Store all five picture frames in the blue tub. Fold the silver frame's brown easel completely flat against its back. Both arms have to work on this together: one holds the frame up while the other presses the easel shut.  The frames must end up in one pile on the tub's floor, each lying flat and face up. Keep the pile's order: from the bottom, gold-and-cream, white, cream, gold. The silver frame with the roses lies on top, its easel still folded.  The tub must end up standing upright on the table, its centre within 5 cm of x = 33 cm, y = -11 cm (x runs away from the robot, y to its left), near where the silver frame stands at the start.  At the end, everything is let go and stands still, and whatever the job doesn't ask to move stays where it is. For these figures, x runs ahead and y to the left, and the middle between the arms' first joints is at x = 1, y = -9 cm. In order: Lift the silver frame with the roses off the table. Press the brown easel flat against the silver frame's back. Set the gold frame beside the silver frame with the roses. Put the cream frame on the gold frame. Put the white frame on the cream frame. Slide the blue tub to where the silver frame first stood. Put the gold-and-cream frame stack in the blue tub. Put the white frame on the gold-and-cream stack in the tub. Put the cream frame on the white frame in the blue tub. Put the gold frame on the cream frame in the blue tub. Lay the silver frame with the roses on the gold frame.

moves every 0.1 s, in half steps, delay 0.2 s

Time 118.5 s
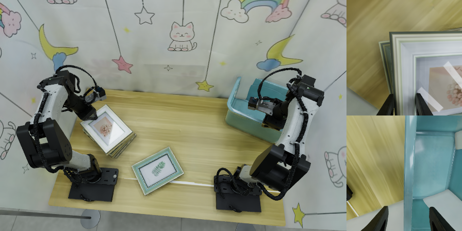C563 R590692339493597524547482586054 L409709350525596509572488432027

L493530509501486494490
L497526508501490494490
L499522510503490494490
L501524508501490494490
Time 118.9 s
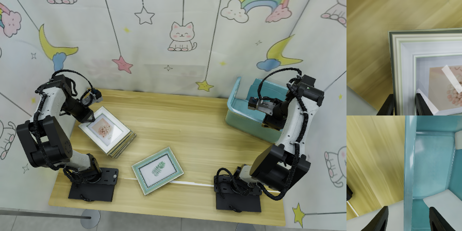C563 R590692339493597524547482586054 L406713350524597509575487435027

L503522506501492494490
L503512506501492494490
L503512506501492494490
L504512503501492494490
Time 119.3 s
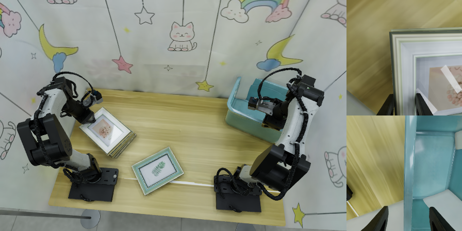C563 R590692339493597524547482586054 L405717351524596510576488436027

L506518503499492494490
L506514501499492494490
L504512503499494494490
L503508504499494496490
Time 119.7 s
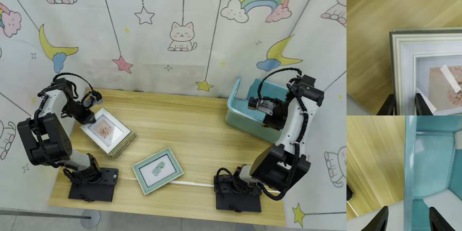C563 R590692339493597524547482586054 L406719351525596511576487436027

L503508504499494496490
L503506504499494496490
L503506504499494496490
L502506502499494496490
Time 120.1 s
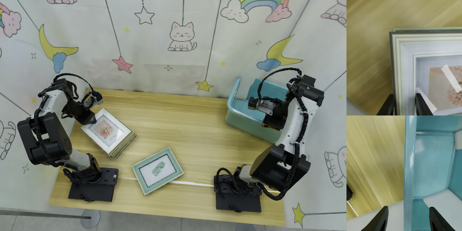C563 R590692339493597524547482586054 L406719351526596510576486437027

L503506504500494498490
L501504504500494498490
L501504504500494498490
L501504504500494498490
L501504504500494498490
L501504504500494498490
L501504504500494498490
L500502502500494498514
L502500502500494498511
L502496502500494498510
L502494500
L506456499
L510420497500498498500
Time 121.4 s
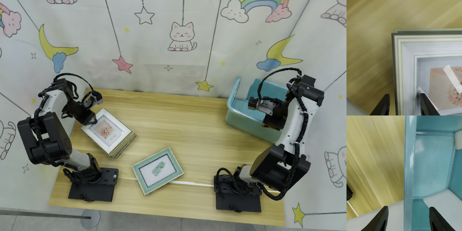C563 R590692339493597524547482586054 L406719351526596511577487437038

L534418485500514498500
L558432468500530498500
L586460446496544497500
L591474439494552497500
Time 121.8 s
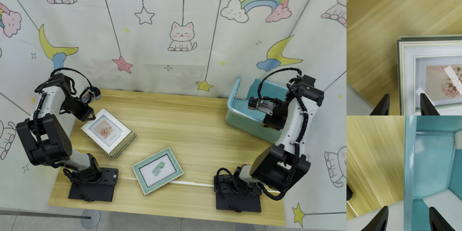C563 R590692339493597524547482586054 L408711352525596512574489434038

L562482451494538497500
L560488450494538497500
L565490447494540497500
L556490452496534497500
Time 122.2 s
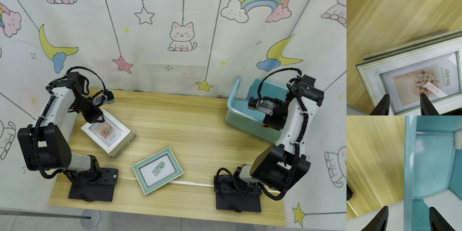C563 R590692339493597524547482586054 L419709348527596505558488419038

L560488450496538497500
L562488449496540499500
L552488455496534499500
L558488450496536499500
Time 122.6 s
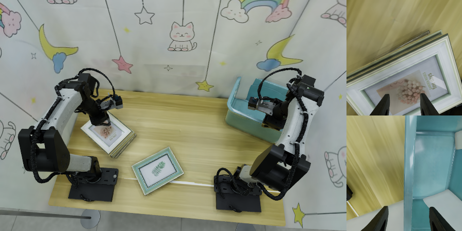C563 R590692339493597524547482586054 L428709344528596499540488409038

L558488448496538499500
L548490453496532499500
L552488453496534499505
L556486452496538499505
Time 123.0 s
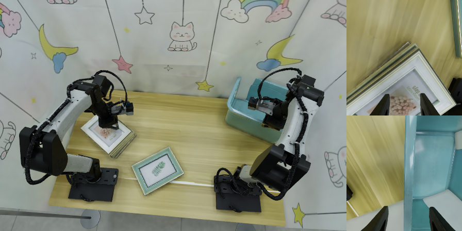C563 R590692339493597524547482586054 L437708340527596494523488403038

L547486457496532499500
L553486459496534499500
L557484462496538499500
L550484469496532499500
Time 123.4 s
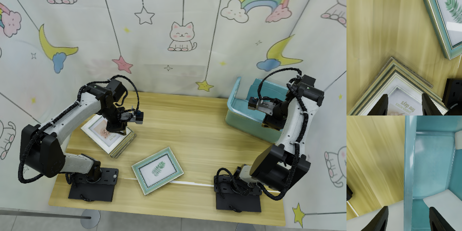C563 R590692339493597524547482586054 L445708335525596489504487401042

L556482468496536499500
L560482466496538499500
L550484469496532499500
L554484464496536499500
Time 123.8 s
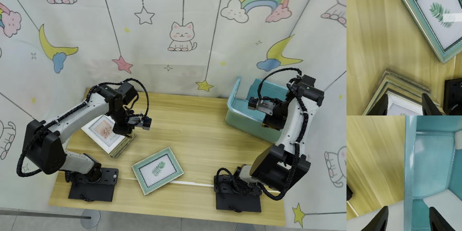C563 R590692339493597524547482586054 L454708331523596484484487402042

L558484464496540499500
L551482471496534499500
L554484464496538499500
L555484462496540501500
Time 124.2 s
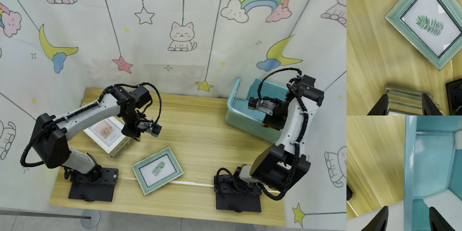C563 R590692339493597524547482586054 L463707328520596480468487406042

L546484468496532501500
L551486463496538501505
L553486461494542503505
L542484470496534503500
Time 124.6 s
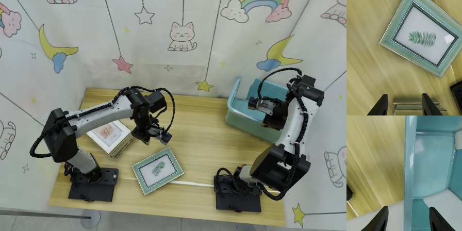C563 R590692339493597524547482586054 L473707324516596477450488414044

L550486463496540503500
L547486461494542503500
L559490462496550503500
L559496456497556504500
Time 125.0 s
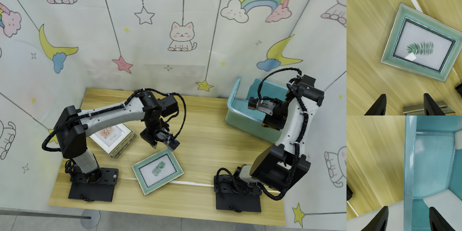C563 R590692339493597524547482586054 L483706321512596474435488425047

L549512457495552507500
L543522462497544506500
L523520473497530506500
L506526481497518506500
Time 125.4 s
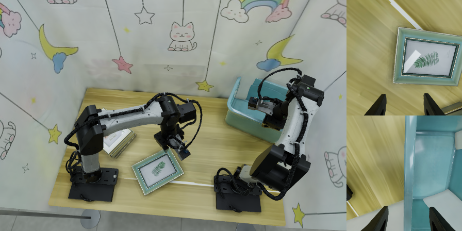C563 R590692339493597524547482586054 L495708316505596472418488444047

L499528492498510502500
L499534494498508502500
L497542494498506502500
L499538496
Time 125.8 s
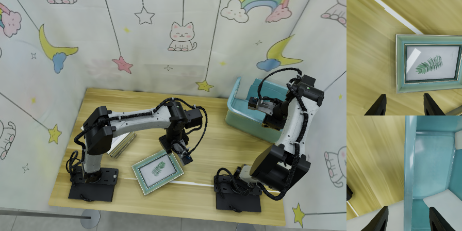C563 R590692339493597524547482586054 L496712315502596471415487449047

L501532496
L503528496
L501528494
L499528494
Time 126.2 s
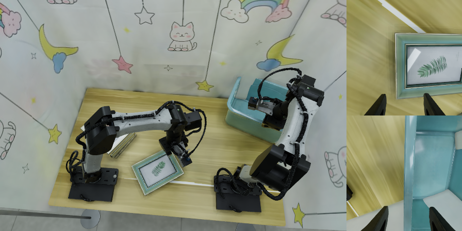C563 R590692339493597524547482586054 L496716315502596471415487450047

L497528492
L497522492
L497516492
L497510492
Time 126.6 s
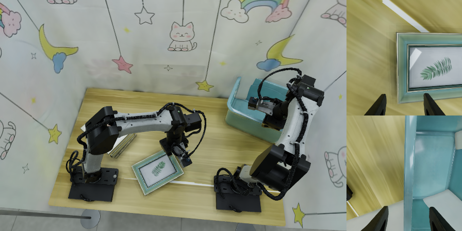C563 R590692339493597524547482586054 L497719315503596471415487450047

L497510492499504504500
L495510493499504504500
L495510493499504504500
L495508493497504504500
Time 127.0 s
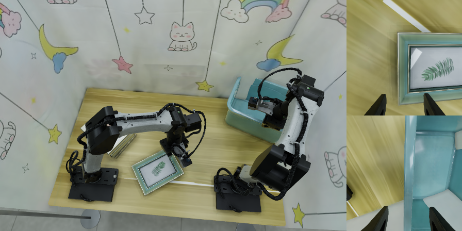C563 R590692339493597524547482586054 L497720315503596471415487450047

L495508491497504504500
L495508491497504504500
L495506491497504504500
L495506491497504504500
L495506491497504504500
L495506491497504504500
L495506491499504504500
L495504493
L495502493
L496500497
L496500497
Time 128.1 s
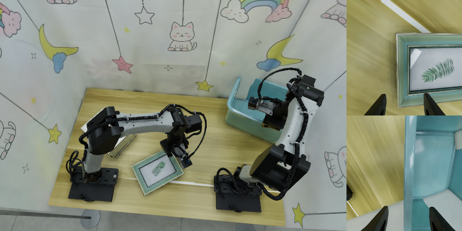C563 R590692339493597524547482586054 L497721314502596471414487451047

L496500497
L496500497
L496500497
L496500497
L496500499
L496500499
L496500499
L496498499
L496498499
R492524503 L494520497
R485546508 L493542495
R485560510 L493564493
R490554515 L501574496
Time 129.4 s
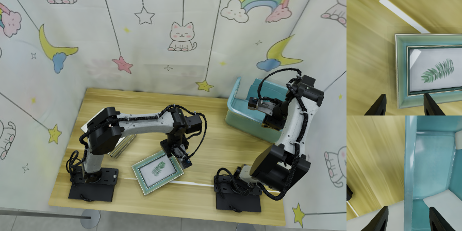C563 R589695338492597523547484587054 L496723314500596470414485451047

R497544523507500495500 L510566501501498494500
R499542522509500495500 L517554504503496492500
R501528520507500495500 L515542504501496492500
R502514516507500495500 L513552504501496494500
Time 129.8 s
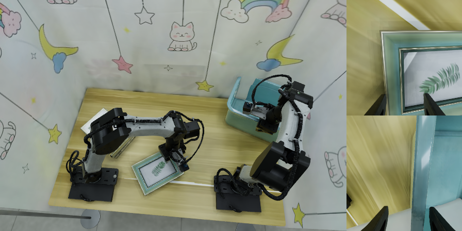C563 R587704339490597521547486587054 L494730312497595470414482452047

R504502514507500495500 L513560504
R501502510505500495500 L511568505
R499502506 L508544503
R498502502 L511526505501496494500
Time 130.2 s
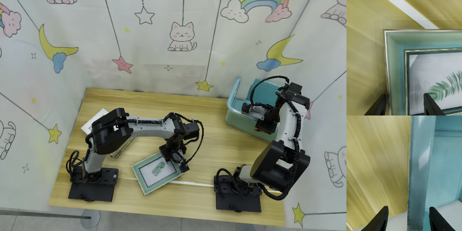C563 R588705340491597523547484587054 L494735312498595470414483452047

R498502502 L510526503
R498502502502500498482 L510526503
R498502502502500498482 L510526503
R498502502502500498490 L510526503
